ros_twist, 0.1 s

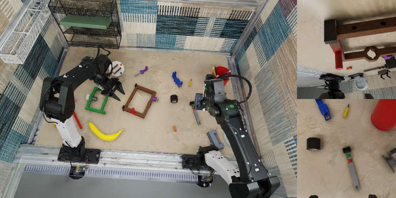R 239 -267 223, 61 -1 -79, 0 -100 0, 50. L 290 127 123, -17 -60 -78, 90 -41 12, 37. Camera -184 -28 946, 49 1 -87, 6 -100 2

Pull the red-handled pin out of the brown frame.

right_twist: {linear: {x: 0.000, y: 0.000, z: 0.000}, angular: {x: 0.00, y: 0.00, z: 0.00}}
right_gripper: {position: 0.050}
left_twist: {linear: {x: -0.015, y: -0.020, z: -0.021}, angular: {x: -0.11, y: 0.14, z: 0.12}}
left_gripper: {position: 0.036}
